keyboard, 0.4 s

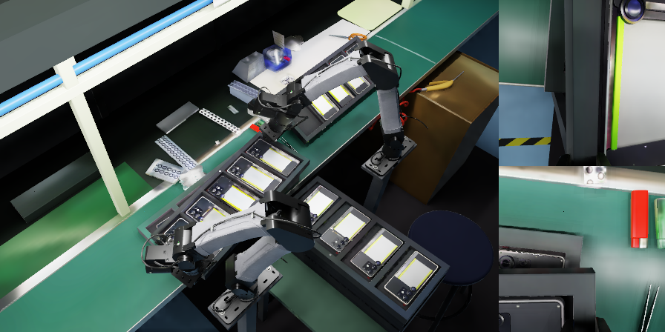R 54 1134 1012, -31 91 27, 62 -2 78, 16. L -152 1135 536, -3 94 34, 58 -26 77, 18. Camera 1236, 0 79 61, 100 1 0

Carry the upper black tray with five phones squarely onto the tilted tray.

R> w1 x16 L> d1 x18
